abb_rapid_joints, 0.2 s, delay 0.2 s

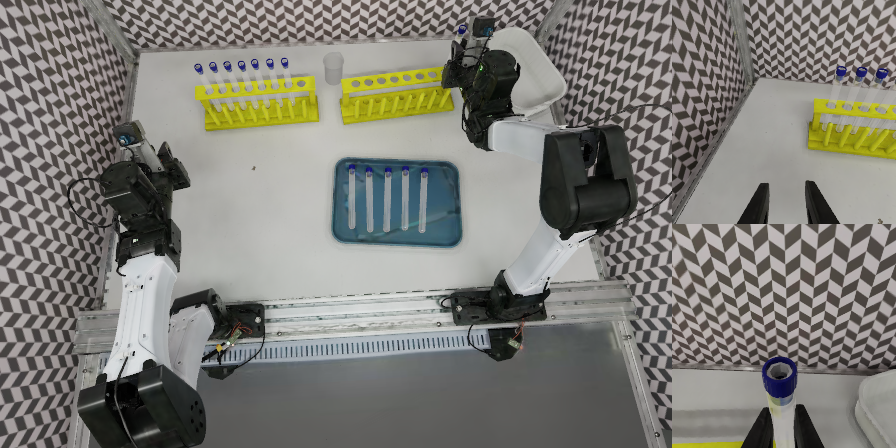R joints 6 109 60 40 2 1, 548 -250 189, 98 7 -18, 7 -100 -1, 15. L joints 13 51 25 6 3 1, 322 377 198, 92 18 -34, 19 -98 0, 25. Camera -46 52 836, 30 -2 -95, -6 -100 0
T_ROB_R: MoveAbsJ [6.4,109.2,59.7,40.2,2.4,0.7], vmax, fine, tool0;
T_ROB_R: g_MoveTo 15.2;
T_ROB_L: MoveAbsJ [13.5,50.5,25.3,6.3,2.6,0.6], vmax, fine, tool0;
T_ROB_L: g_MoveTo 25.2;

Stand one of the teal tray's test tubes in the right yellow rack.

T_ROB_R: MoveAbsJ [6.2,115.9,57.0,50.1,2.2,0.4], vmax, fine, tool0;
T_ROB_R: g_MoveTo 0.0;
T_ROB_L: g_MoveTo 25.0;
